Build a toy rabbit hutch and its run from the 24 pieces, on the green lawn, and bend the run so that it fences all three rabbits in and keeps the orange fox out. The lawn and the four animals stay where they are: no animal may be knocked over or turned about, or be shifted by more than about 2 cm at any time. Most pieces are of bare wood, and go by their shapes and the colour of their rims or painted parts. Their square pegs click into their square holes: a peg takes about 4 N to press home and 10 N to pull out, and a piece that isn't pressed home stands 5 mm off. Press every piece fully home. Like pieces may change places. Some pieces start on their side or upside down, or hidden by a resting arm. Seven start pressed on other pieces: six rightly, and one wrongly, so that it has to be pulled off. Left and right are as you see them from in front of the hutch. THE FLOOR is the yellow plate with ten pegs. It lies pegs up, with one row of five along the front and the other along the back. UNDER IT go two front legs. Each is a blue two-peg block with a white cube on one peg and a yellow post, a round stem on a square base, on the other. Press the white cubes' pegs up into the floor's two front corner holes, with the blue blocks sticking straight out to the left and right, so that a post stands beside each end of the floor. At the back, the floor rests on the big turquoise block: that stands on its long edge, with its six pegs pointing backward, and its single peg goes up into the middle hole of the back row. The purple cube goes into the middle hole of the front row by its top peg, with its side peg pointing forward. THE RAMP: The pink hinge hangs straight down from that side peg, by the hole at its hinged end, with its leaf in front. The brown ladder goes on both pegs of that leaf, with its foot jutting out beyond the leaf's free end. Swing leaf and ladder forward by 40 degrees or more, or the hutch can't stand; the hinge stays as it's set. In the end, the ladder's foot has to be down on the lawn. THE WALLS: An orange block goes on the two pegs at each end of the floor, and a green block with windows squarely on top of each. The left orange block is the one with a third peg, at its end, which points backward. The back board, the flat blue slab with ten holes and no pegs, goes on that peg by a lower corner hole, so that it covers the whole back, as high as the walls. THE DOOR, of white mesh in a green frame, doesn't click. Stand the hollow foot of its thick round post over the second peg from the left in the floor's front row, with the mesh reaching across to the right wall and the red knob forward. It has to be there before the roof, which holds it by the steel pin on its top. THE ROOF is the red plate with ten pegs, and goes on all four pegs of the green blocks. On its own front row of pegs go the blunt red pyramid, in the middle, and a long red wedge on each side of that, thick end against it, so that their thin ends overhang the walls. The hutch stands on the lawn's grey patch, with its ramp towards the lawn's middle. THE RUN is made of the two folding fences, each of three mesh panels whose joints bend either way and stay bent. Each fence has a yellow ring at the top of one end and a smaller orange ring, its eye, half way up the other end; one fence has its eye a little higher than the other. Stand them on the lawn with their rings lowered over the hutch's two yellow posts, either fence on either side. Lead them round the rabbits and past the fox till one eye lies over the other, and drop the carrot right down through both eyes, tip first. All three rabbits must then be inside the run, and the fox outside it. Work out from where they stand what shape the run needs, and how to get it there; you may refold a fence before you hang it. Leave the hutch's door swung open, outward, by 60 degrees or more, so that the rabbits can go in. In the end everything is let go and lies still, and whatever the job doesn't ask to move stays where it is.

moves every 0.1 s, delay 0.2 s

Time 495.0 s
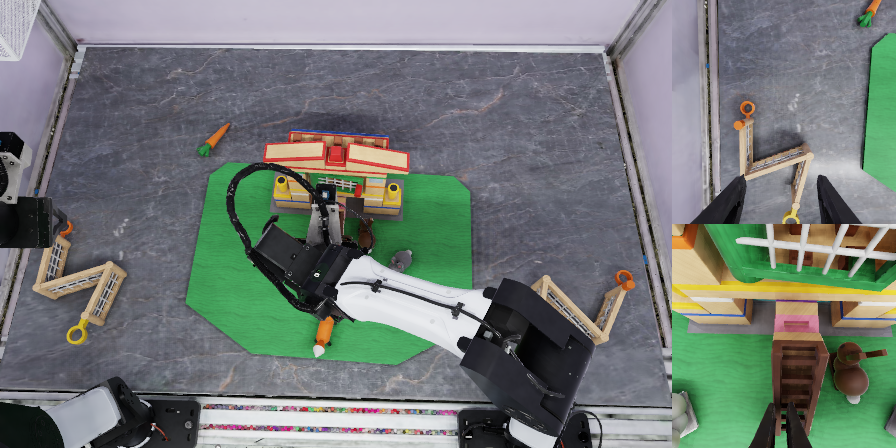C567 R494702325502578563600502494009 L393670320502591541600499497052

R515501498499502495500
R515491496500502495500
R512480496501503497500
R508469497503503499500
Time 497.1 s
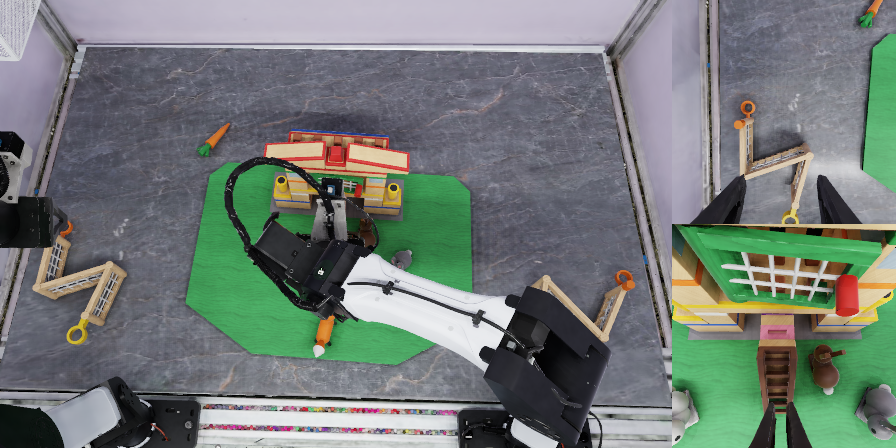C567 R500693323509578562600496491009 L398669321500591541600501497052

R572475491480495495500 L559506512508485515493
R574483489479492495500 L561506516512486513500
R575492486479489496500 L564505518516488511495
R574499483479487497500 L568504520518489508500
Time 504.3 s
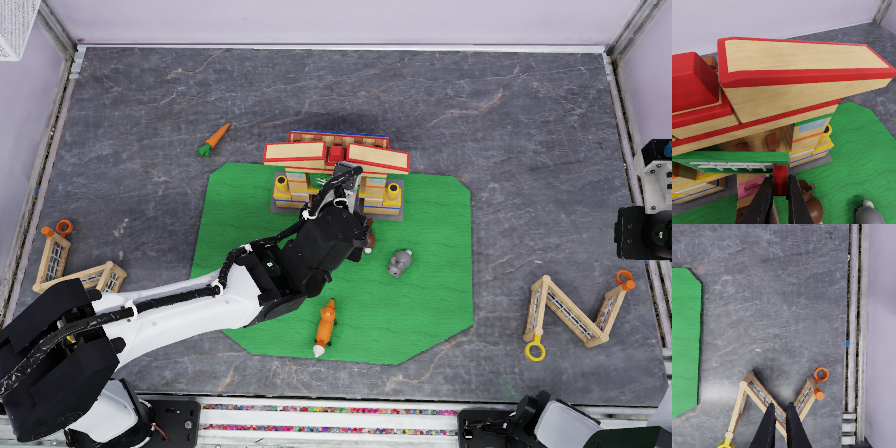C567 R599669316501592540600500498009 L505685335536550579591499459011

L498500491500515501500
L498500491500515501500
L498500491500514501500
L499500491500514501500
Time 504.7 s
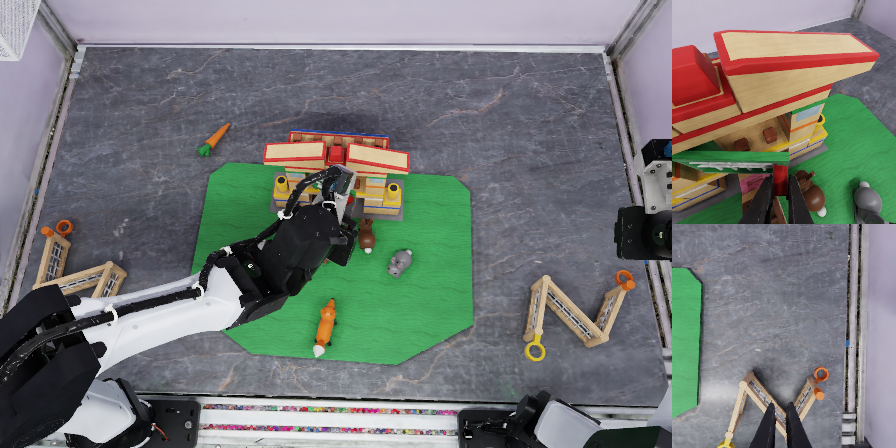C567 R599669316501592540600500498009 L503685333546550573585498448011

L498500491501514501500
L498500491501515501500
L498500491501515501500
L498500491501515501500
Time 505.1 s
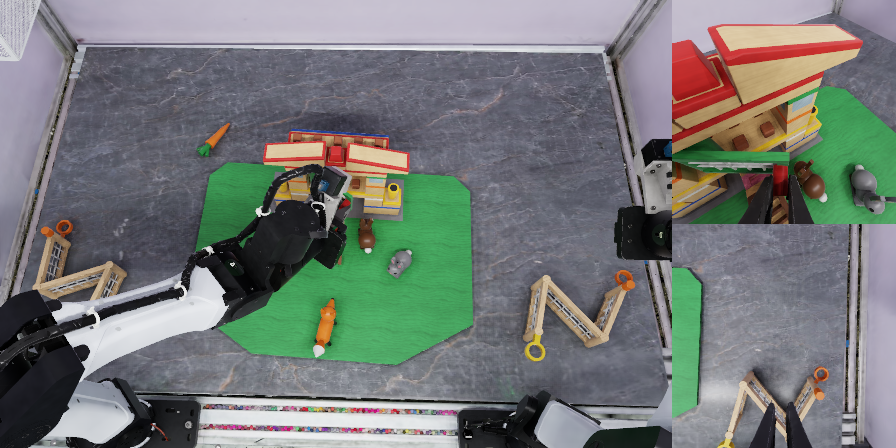C567 R599669316501592540600500498009 L502685332554550568579498439011

L498499491501515501500
L498499491501515501500
L498499491501515501500
L497499490502515501500
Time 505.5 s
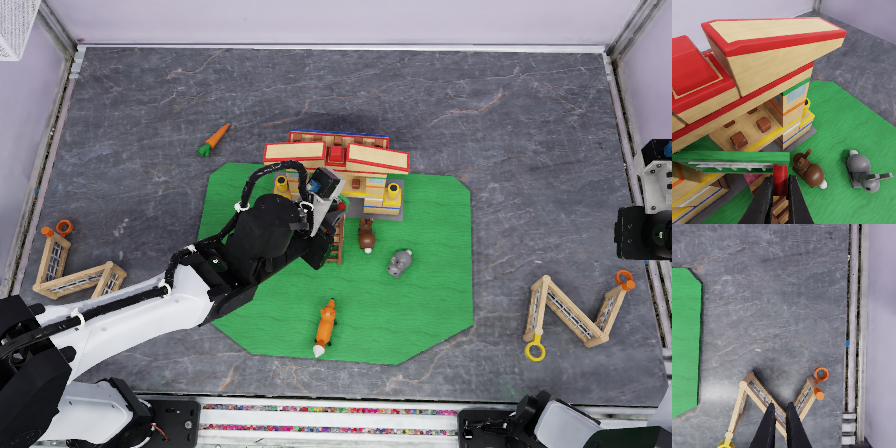C567 R599669316501592540600500498009 L500685331561550561572497431011

L497499490502515501500
L497498491502515501500
L497498491502515500500
L497498491502516501500
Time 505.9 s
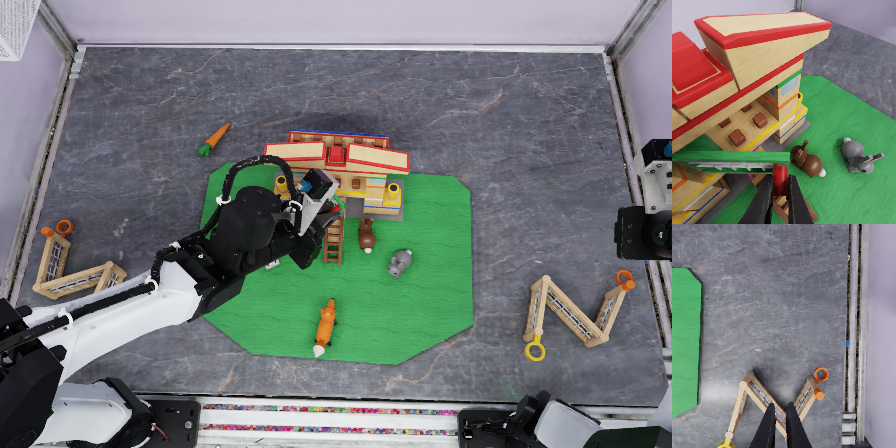C567 R599669316501592540600500498009 L498686330567550554564497423011

L496498491502516501500
L496498491502515501500
L496498491502515501500
L496498492502515501500
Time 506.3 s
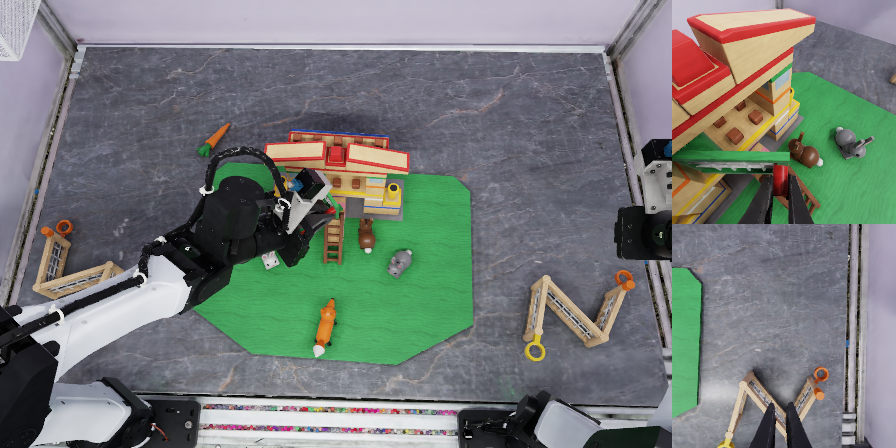C567 R599669316501592540600500498009 L495685329575550544553497415011

L495498492502515501500
L495499493502515501500
L495499493501515501500
L496499494500514501500
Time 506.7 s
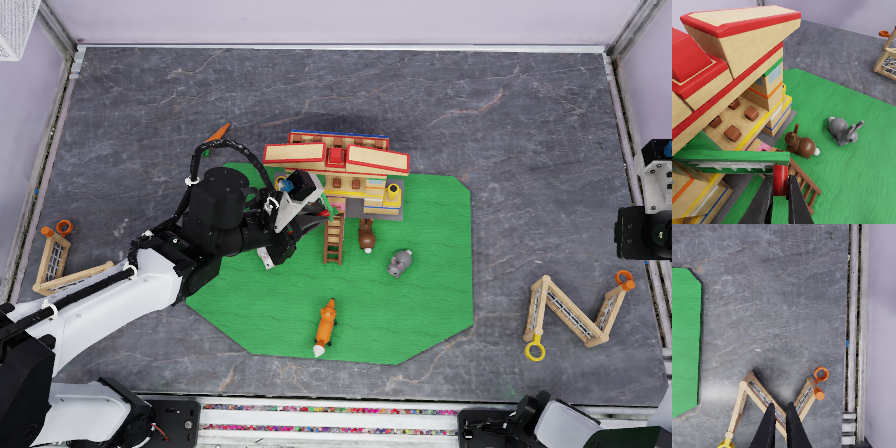C567 R599669316501592540600500498009 L493686328579549536542498409011

L496499495500514501500
L496500495500514501500
L495501495500515501500
L495501496500514501500
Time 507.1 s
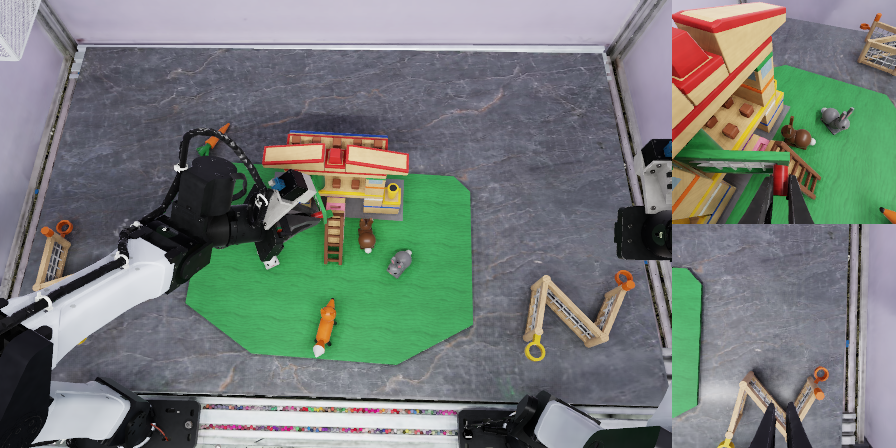C567 R599669316501592540600500498009 L490686328583550527532498405011

L494501497500512501500
L495500498500511501500
L495500498500510501500
L496500500500509501500
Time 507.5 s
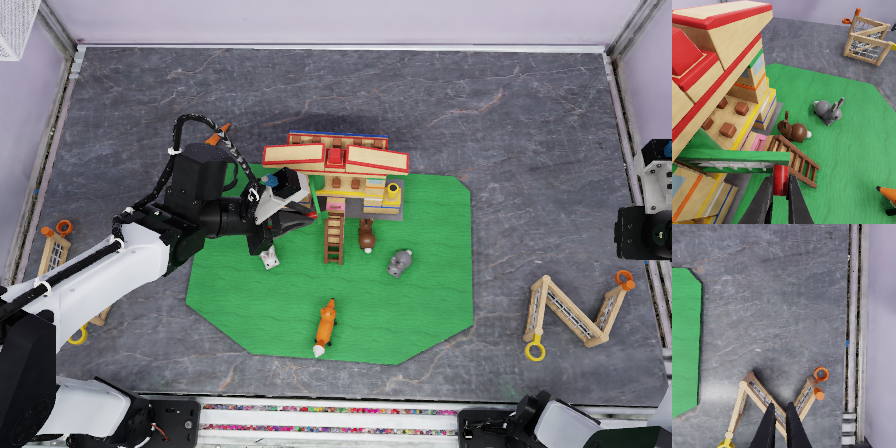C567 R599669316501592540600500498009 L488686328585550518522499402011

L496499502501508500500
L497499502501506500500
L499499501501504500500
L500499501501502501515
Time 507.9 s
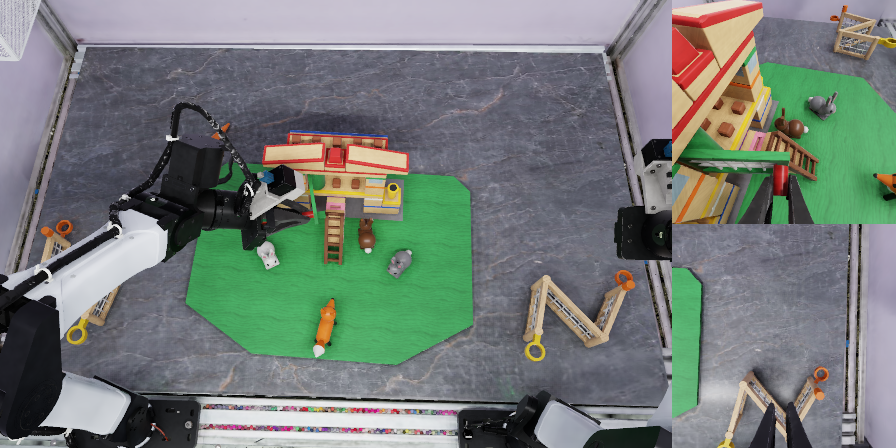C567 R599669316501592540600500498009 L487686328586550512515498401011

L500498501500502500515
L500498501501501500509
L501496503
L502495503
